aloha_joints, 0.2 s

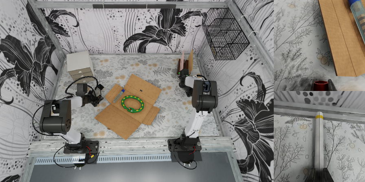R joints -5 115 66 -33 41 75, 360 -450 18, 7 -67 -74, -99 -11 1, 13. L joints 0 93 35 -1 30 36, 328 225 21, 46 -48 -75, -72 -70 1, 20. Camera -151 1 936, 50 -3 -87, -3 -100 2
[-0.001, 1.621, 0.611, -0.017, 0.525, 0.629, 0.22, -0.087, 2.001, 1.160, -0.575, 0.717, 1.314, 0.14]

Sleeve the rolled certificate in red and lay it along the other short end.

[-0.041, 1.466, 0.728, -0.294, 0.565, 0.698, 0.00, 0.043, 1.804, 0.938, -0.465, 0.843, 1.132, 0.00]
